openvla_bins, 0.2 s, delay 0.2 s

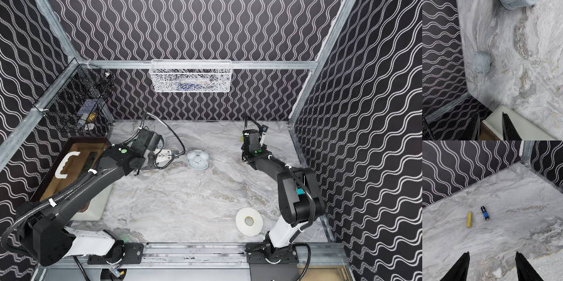R 220 16 939, 30 -23 92, 87 47 -17, 55. L -244 58 791, -7 -1 100, 6 100 1, 27. Camera 883, 1 -63 -78

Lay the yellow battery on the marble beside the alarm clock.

117 128 150 124 131 120 114 128 128 128 128 128 128 75
